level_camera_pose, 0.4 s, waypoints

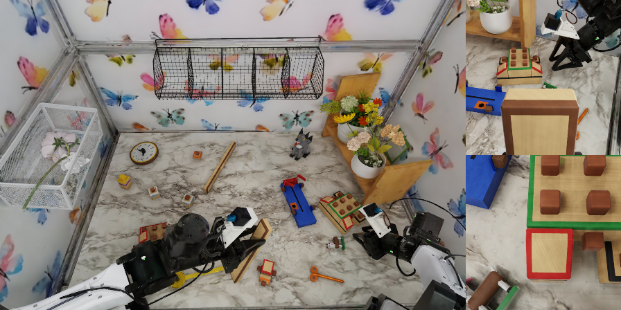R 393 799 365, -35 71 61, 87 1 49, 40. L 54 591 265, 88 30 37, 39 -4 -92, 31. Camera 867, 0 76 65, 100 0 0
R598700341465571561587501549040 L513648316588530537539496408031

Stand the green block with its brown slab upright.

R594711350466571562588500548039 L513648316588530537539496408016
